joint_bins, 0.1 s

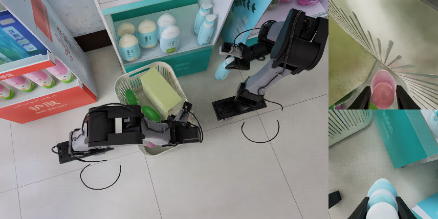R joints -36 90 33 -40 -31 -105, 194 -345 4, 21 50 -84, 92 -40 0, 40. L joints -101 122 57 -6 -31 -55, 13 -77 -53, 45 -37 -81, -65 -76 -2, 39. Camera -153 43 854, 25 -7 -97, -27 -96 0

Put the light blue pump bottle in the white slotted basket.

128 128 128 128 128 128 74 127 127 127 124 130 128 109
